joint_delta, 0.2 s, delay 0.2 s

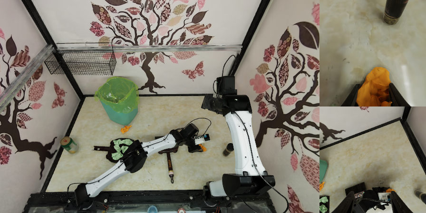R joints 0 82 102 -69 0 19, 349 -305 348, 65 0 -76, -25 -95 -21, 56. L joints -60 163 145 -28 22 21, 283 -316 13, -1 -73 -69, -100 1 0, 42. Camera -127 -53 901, 65 -1 -76, -2 -100 0

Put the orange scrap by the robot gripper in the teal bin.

R500500500500500500501 L504426487435505507458
